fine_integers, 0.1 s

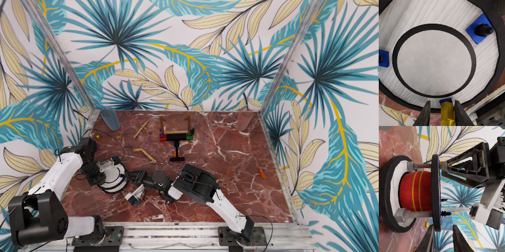R 240 217 91, 27 96 0, 0 0 100, 26. L 214 334 101, 0 -1 -100, -79 -61 1, 30. Camera -110 -60 911, 63 -2 -78, 0 -100 2
23996,21688,9091,2843,20719,20719,2574,21385,33377,10140,28121,-13746,49,2958

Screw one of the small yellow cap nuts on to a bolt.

23974,21695,9092,2850,20716,20715,2618,21515,33645,10750,28207,-13907,35,2906
